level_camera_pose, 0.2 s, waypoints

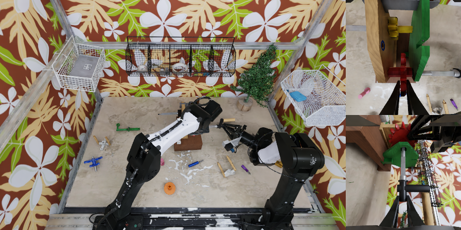R 268 735 542, -76 2 65, -1 -100 1, 15. L 106 714 513, -4 87 49, 100 0 8, 9. Camera 874, 0 77 64, 100 0 0
R567684386424502565499400501015 L527679378496587549600500508009

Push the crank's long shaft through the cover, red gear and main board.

R565684385424502565500400502000 L527679378496587549600499508000
